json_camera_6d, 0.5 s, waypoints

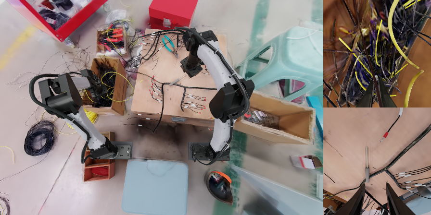R 147 -189 680, 2 22 97, 60 78 -19, 39. L -425 -104 884, -8 9 99, 93 -34 10, 7. Camera 1011, 0 -28 -96
{"right": {"position": [0.147, -0.189, 0.680], "rotation": [0.800, -0.587, 0.122, 0.600, 0.778, -0.189], "gripper": 0.039}, "left": {"position": [-0.425, -0.104, 0.884], "rotation": [-0.348, -0.935, 0.061, 0.934, -0.341, 0.103], "gripper": 0.007}}

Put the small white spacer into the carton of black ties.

{"right": {"position": [0.098, -0.181, 0.738], "rotation": [0.792, -0.585, 0.174, 0.610, 0.757, -0.232], "gripper": 0.038}, "left": {"position": [-0.425, -0.103, 0.884], "rotation": [-0.348, -0.935, 0.061, 0.934, -0.341, 0.103], "gripper": 0.000}}
